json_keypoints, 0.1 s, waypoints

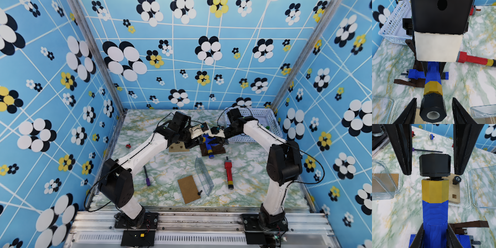R 358 -55 173, -7 83 -56, 96 22 20, 26. L 333 4 225, 29 -70 -65, -96 -25 -16, 42. Camera -124 65 896, 64 1 -77, 1 -100 0
{"right": {"points": [366.4, -154.1, 240.1, 336.1, -60.0, 168.3, 379.9, -50.1, 177.4]}, "left": {"points": [297.6, 87.6, 303.3, 302.7, -4.0, 219.9, 362.4, 11.5, 229.9]}}

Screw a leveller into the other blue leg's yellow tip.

{"right": {"points": [364.8, -154.1, 240.3, 348.1, -57.0, 170.9, 367.7, -52.8, 175.1]}, "left": {"points": [300.0, 89.7, 306.1, 307.7, -10.0, 232.6, 362.3, 21.1, 223.6]}}
